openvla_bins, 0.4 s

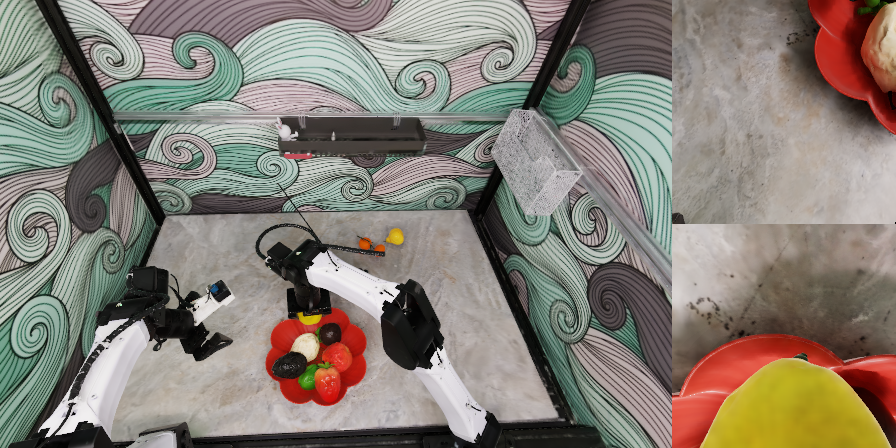R -65 232 873, 0 65 76, 99 -11 9, 60. L -268 232 779, 47 28 84, 59 61 -53, 93. Camera 886, 2 -68 -73

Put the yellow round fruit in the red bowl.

128 131 131 127 128 128 211 128 128 128 128 128 128 254
